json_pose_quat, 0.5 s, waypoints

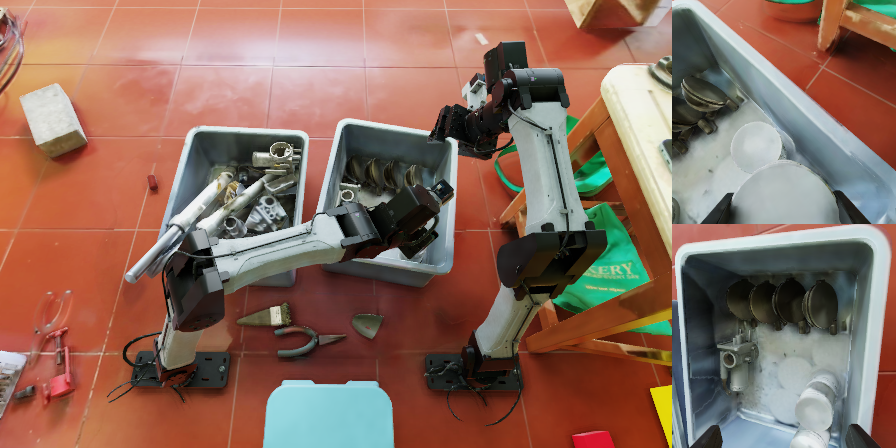R 401 -237 273, 33 31 -89, -14 -92 -37, 71. L 260 -185 194, 49 -55 -68, -79 -61 -8, 55. Camera -121 -12 903, 47 0 -88, 1 -100 1
{"right": {"position": [0.401, -0.237, 0.273], "rotation": [0.175, -0.968, 0.097, -0.151], "gripper": 0.071}, "left": {"position": [0.260, -0.185, 0.194], "rotation": [0.143, 0.815, -0.420, 0.374], "gripper": 0.055}}

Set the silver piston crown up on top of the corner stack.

{"right": {"position": [0.406, -0.239, 0.261], "rotation": [0.162, -0.972, 0.096, -0.144], "gripper": 0.072}, "left": {"position": [0.250, -0.189, 0.178], "rotation": [0.148, 0.843, -0.421, 0.301], "gripper": 0.014}}
